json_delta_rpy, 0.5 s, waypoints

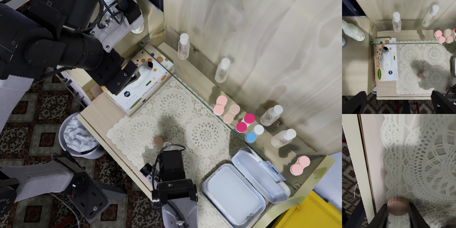R 174 6 15, -1 -1 -100, 100 4 -1, 29. L 277 275 316, 51 -1 -86, -1 -100 0, 92. Camera 158 -1 798, 22 24 -95, 71 -70 -1

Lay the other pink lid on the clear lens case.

{"right": {"position": {"x": 12.8, "y": 18.2, "z": 46.0}, "rotation": {"roll": -0.1, "pitch": 0.0, "yaw": 0.0}, "grip": 0.25}, "left": {"position": {"x": 0.0, "y": -0.1, "z": 0.1}}}
